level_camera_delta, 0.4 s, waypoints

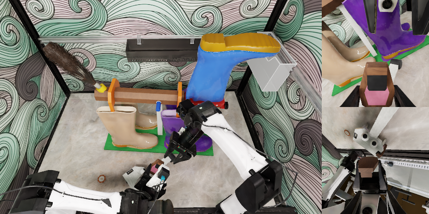R 29 650 293, -55 77 -32, 83 44 -36, 38. L -32 715 273, 21 30 93, 85 42 -32, 49. Camera 888, -1 77 64, 100 1 0

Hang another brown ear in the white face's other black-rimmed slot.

R491498500503493499499 L508500494508499500495
